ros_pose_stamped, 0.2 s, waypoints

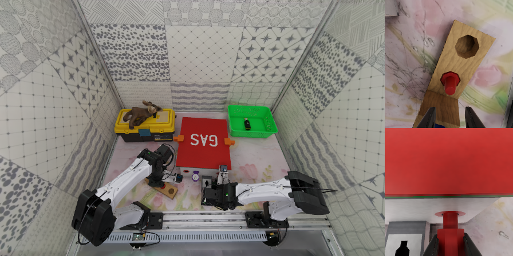R 173 -84 85, 76 -6 -64, -8 -100 0, 25. L 157 223 97, 1 -1 -100, -99 12 -1, 34. Camera -132 80 886, 63 -2 -77, -1 -100 2
right_pose: {position: {x: 0.1725, y: -0.0843, z: 0.0848}, orientation: {x: 0.905, y: -0.035, z: 0.423, w: 0.019}}
right_gripper: {position: 0.0254}
left_pose: {position: {x: 0.1574, y: 0.2234, z: 0.0968}, orientation: {x: -0.664, y: 0.748, z: -0.006, w: 0.002}}
left_gripper: {position: 0.0338}

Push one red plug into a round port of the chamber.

right_pose: {position: {x: 0.1787, y: -0.0833, z: 0.0846}, orientation: {x: 0.905, y: -0.031, z: 0.423, w: 0.017}}
right_gripper: {position: 0.0000}
left_pose: {position: {x: 0.1573, y: 0.2235, z: 0.0967}, orientation: {x: -0.663, y: 0.748, z: -0.005, w: 0.002}}
left_gripper: {position: 0.0337}
